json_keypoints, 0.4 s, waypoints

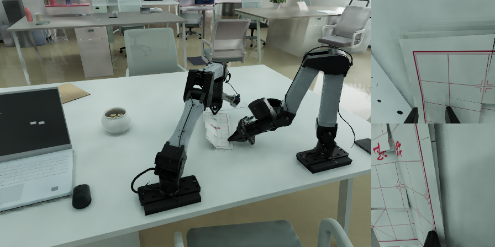R 211 -15 15, 41 68 -61, -33 -51 -79, 0. L 434 -37 35, 18 -9 -98, -87 45 -20, 31. Camera -555 434 631, 81 -26 -53, -30 -95 1
{"right": {"points": [162.5, -97.2, 87.5, 214.7, -10.4, 22.4, 208.1, -20.6, 6.6]}, "left": {"points": [412.4, -26.8, 152.5, 412.0, -25.9, 29.9, 456.0, -48.4, 39.9]}}

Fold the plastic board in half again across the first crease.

{"right": {"points": [169.9, -95.8, 82.9, 223.9, -6.8, 22.3, 217.8, -16.5, 5.9]}, "left": {"points": [410.1, -26.9, 159.9, 412.2, -27.2, 37.3, 455.4, -49.5, 48.3]}}
